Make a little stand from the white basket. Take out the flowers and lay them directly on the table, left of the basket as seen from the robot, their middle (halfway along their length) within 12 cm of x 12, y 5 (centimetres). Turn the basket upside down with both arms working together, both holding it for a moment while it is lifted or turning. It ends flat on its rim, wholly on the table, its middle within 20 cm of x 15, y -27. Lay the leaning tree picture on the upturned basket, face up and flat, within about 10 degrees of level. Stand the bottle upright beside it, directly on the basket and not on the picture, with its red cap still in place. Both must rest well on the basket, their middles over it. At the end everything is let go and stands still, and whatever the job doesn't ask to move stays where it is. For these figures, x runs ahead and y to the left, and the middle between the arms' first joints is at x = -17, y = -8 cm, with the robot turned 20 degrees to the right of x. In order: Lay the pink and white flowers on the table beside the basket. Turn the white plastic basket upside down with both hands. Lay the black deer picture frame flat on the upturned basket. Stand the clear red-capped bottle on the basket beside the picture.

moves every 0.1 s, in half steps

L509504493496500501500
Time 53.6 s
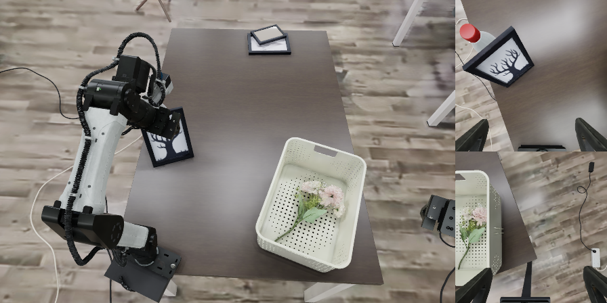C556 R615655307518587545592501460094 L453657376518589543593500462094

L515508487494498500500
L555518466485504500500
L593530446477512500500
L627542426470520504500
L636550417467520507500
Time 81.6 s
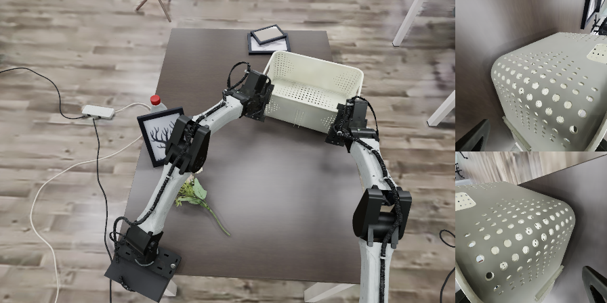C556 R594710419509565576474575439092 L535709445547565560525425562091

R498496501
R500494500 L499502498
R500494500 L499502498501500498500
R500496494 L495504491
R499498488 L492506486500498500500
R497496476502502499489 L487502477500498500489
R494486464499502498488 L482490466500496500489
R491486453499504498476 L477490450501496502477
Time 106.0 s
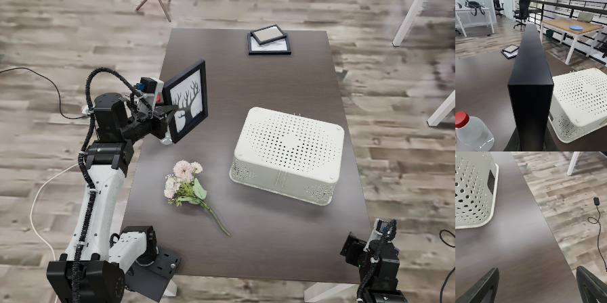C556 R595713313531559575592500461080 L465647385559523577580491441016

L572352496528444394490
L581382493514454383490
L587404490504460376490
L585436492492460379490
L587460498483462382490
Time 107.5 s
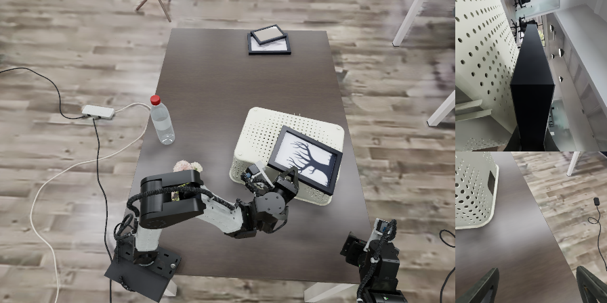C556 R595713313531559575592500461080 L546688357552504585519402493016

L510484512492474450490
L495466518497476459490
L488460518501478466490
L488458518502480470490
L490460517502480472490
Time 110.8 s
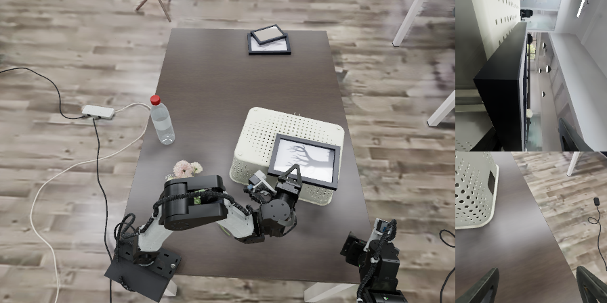C556 R595713313531559575592501461080 L547693359543499590497400500059

L491530492498500515500
L488504489500496500500
L472490460502494499500
L454486434504494501500
L415478435513496523500
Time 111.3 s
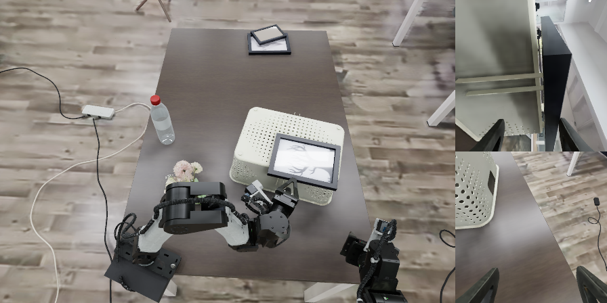C556 R595713313531559575592501461080 L544702351547506588512401501059

L384460452520494540500
L351438503530490554500
L341428542535488563500
L339438576537484571500
L345448597538484574500
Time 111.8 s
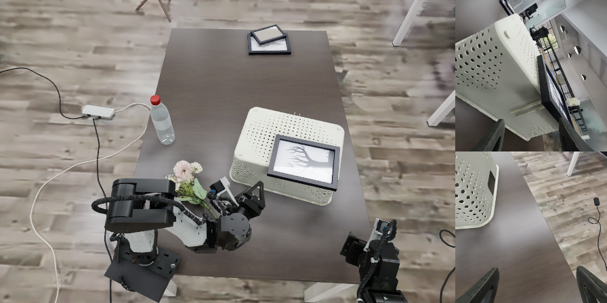C556 R595713313531559575592501461080 L514697352542510590550414487059

L356458606537484577505
L365462603535488577505
L371460602532488576510
L374458599530490575507
L376462598524492570510
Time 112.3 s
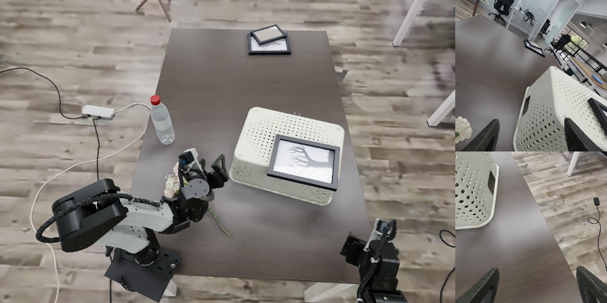C556 R595713313531559575592501461080 L482694375522513597586450487072

L378466596521494567507
L379474593516498562511
L380478591512502557508
L380482589509504552510
L380484591508506548507
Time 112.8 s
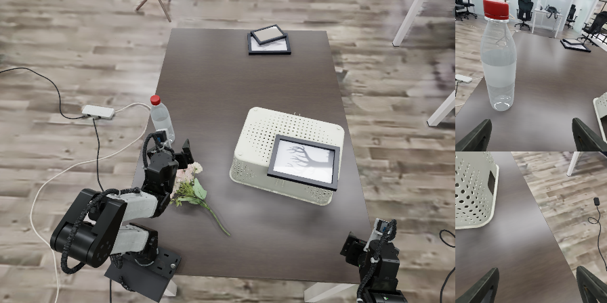C556 R595713313531559575592501461080 L450701393503524597599485500089

L409468580511508537506
L433444571518506526500
L473426551525508516500
L494426537526508509500
L500426529527504507500
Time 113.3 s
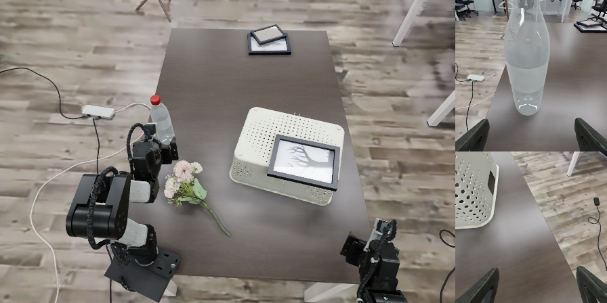C556 R595713313531559575592501461080 L439705400503531595600497498093

L496426528526502505500
L491426527526500505500
L491426527528498502500
L492434523525498501500
L496446516521498502500
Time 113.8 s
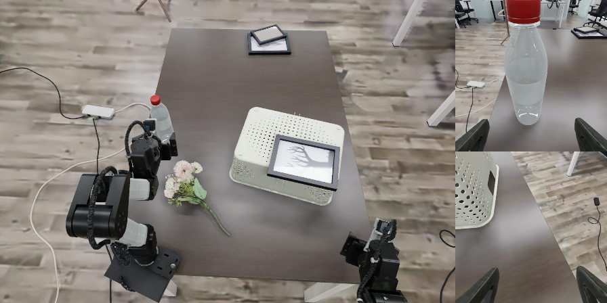C556 R595713313531559575592501461080 L439701403503525597600499497093

L496460509517498501500
L497470505511498501500
L497480503508498500500
L496488501
L496492499
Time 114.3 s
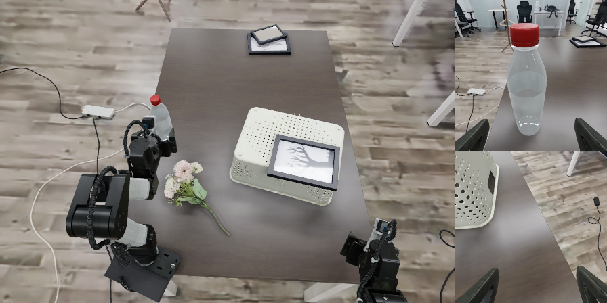C556 R595713313531559575592501461080 L439696404503519598600499497093

L498498499
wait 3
L499504498
L499504498
L499504498
L499504498
L499504498
L499504498
L500482508512500499500
L499458519529500498500
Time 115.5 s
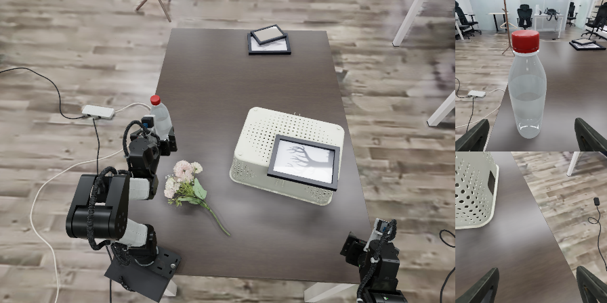C556 R595713313531559575592501461080 L439694404503515599600499497093

L495496547527500499500
L492548573516500499500
L492562596506500500500
L496534603508500500500
L504490586515502500500
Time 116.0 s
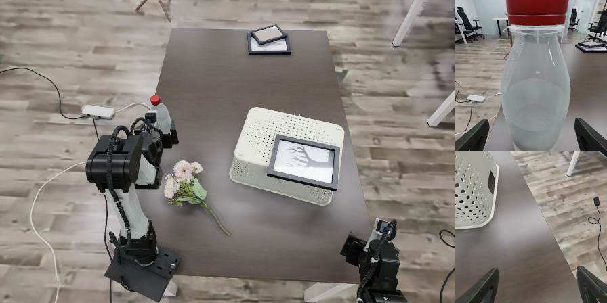C556 R595713313531559575592501461080 L437703419501510599600499499093

L504488565512504499500
L505508532
L504524515
L506528505494504500460
L506526505494504500460
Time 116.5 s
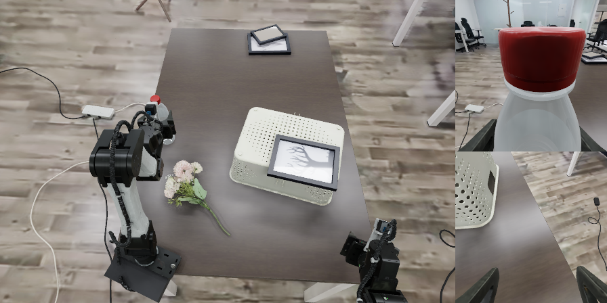C556 R595713313531559575592501461080 L437699425502504600600499499067

L506526505494504500460
L501526504494500500460
L501526504492500500460
L502526501492500500460
L502516499494500500490
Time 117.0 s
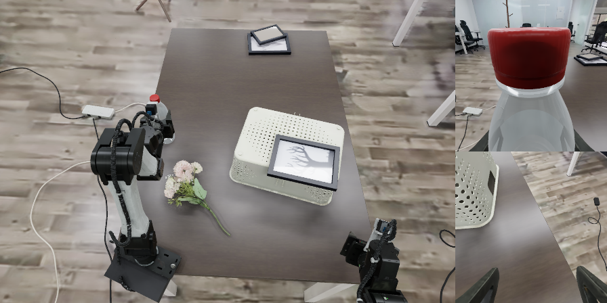C556 R595713313531559575592501461080 L437699426502503600600499498059

L502504499498500501490
L502478501502502501490
L503454503508502500490
L523414500508506500490
L541374497508512500490
L585332484512522499490
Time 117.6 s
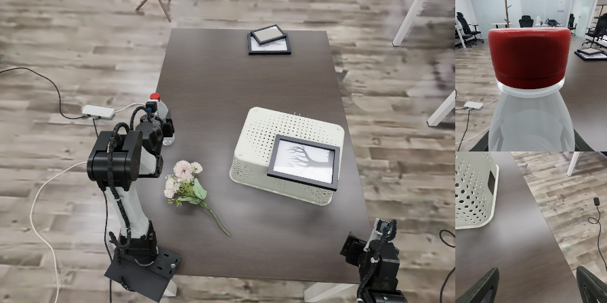C556 R595713313531559575592501461080 L438698425503512599600499497059

L625288479524534497490
L659256475538542495490
L665240471546544493490
L656248463545542489490
L648260457542538488490
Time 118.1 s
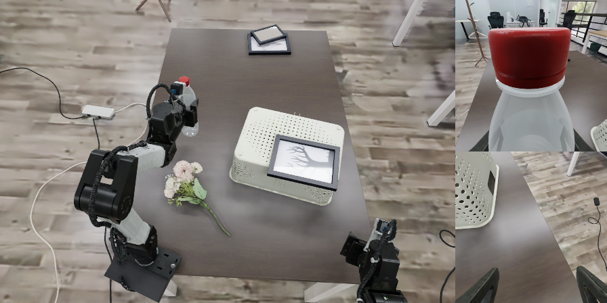C556 R595713313531559575592501461080 L468678422529514595596499471059

L648268449540538486490
L648266443541538484490
L654262435544538479490
L657256430547538474490
L660278427547538470490
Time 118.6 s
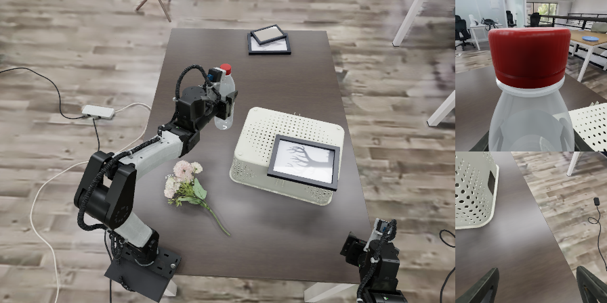C556 R595713313531559575592501461080 L502660414554512583584499446059

L659308431545536468490
L632372445537528471490
L608418456533522472490
L559434473532512472490
L524422483533504470490
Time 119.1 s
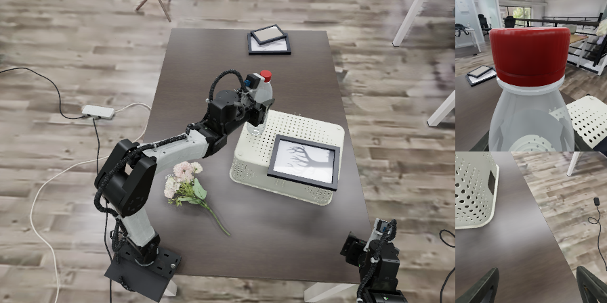C556 R595713313531559575592501461080 L526662408568511572573499432059

L506438486524500476490
L502464485518500482490
L502488487510500491490
L504510486503500497490
L505518488
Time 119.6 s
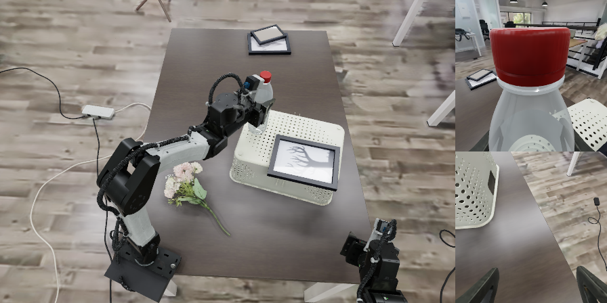C556 R595713313531559575592501461080 L527662408568507573573499432059

L505526488500500500490
L504526486
L504526486
L504524486497500503531
L504524486497500503531
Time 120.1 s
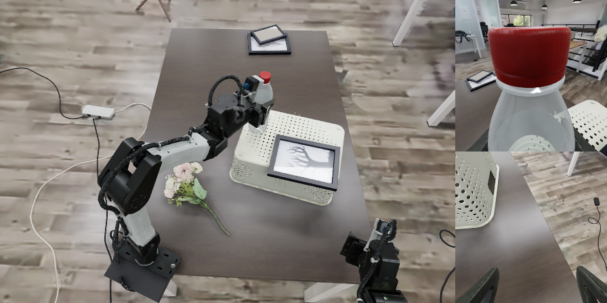C556 R595713313531559575592501461080 L527663408568506573573499432076

L504524486497500503526
L504518484
L502508487
L500496494
L498490499
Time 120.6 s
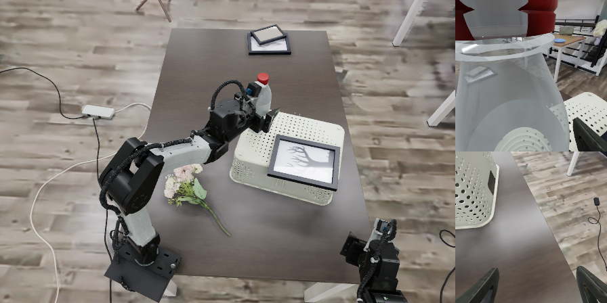C556 R595713313531559575592501461080 L528667406569509571572499430089

L496486501
L496486501
L496488499
L496488499
L498488499
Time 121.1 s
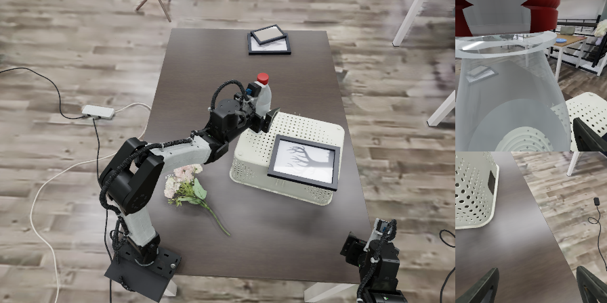C556 R595713313531559575592501461080 L528667406569510572572499431089

L498488499
L498486499
L498488499
L499490498
L499490498
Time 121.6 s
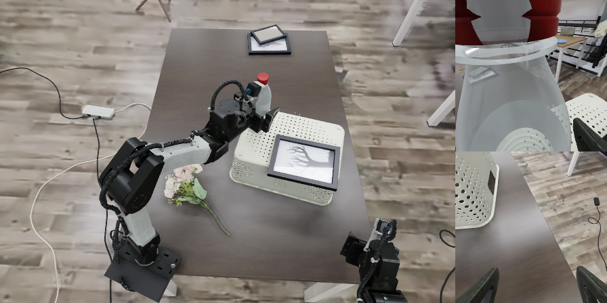C556 R595713313531559575592501461080 L527667406569509572573499431089

L499492498
L499492498
L499492498
L499494498
L500496500
hold
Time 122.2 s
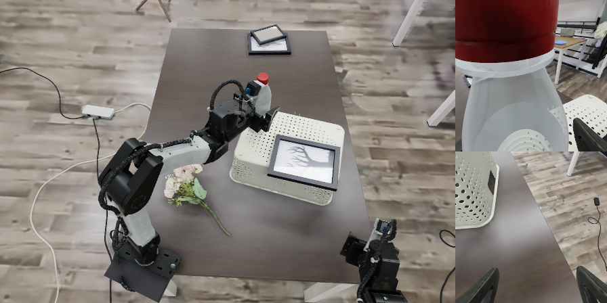C556 R595713313531559575592501461080 L527666406569508572573499431089

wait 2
L495500497
L490500493
L465496473498502501500
L444494456
L422486437
L414484427497502503500
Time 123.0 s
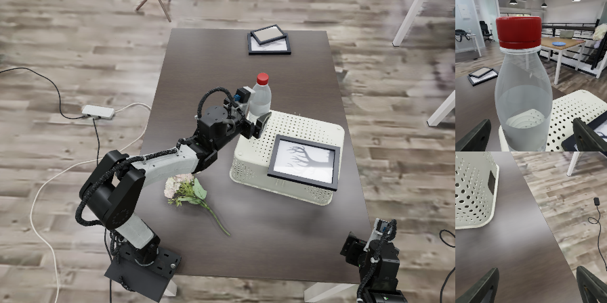C556 R595713313531559575592501461080 L518662397568506573573500431089

L427492442497502503500
L447504459495502504500
L476528482490504509500
L493546496487504512500
L501546502487504512500
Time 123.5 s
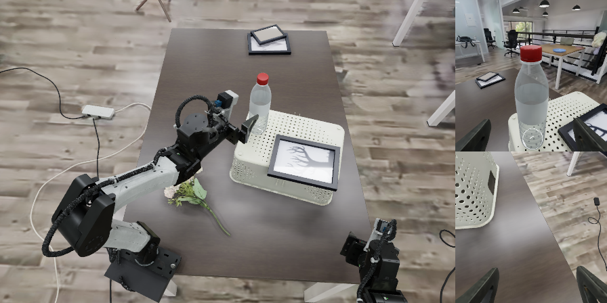C556 R595713313531559575592501461080 L510656390568501574574500432089

L501542502488504510500
L501540504488504510500
L501538504488504510500
L503532503490504509500
L502524501493504506500
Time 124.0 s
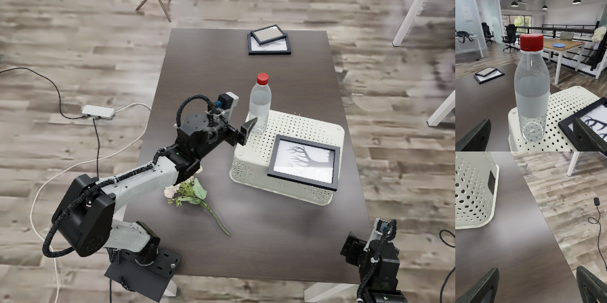C556 R595713313531559575592501461080 L509660390568506573573499432089

L504516501
L503512503
L503508503
L501508504
L501506504
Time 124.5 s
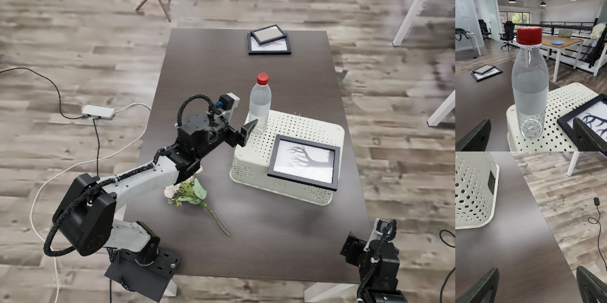C556 R595713313531559575592501461080 L510661390569508572572499431089

hold
hold
hold
hold
hold
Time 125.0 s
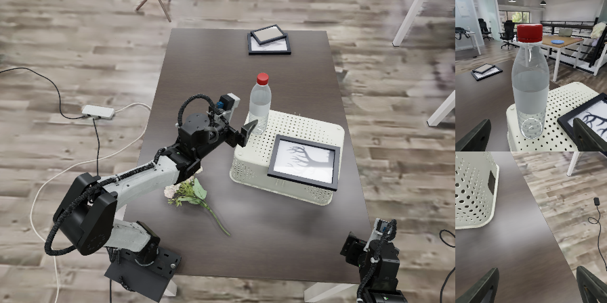C556 R595713313531559575592501461080 L510662390569508572572499431089

hold
hold
hold
hold
hold
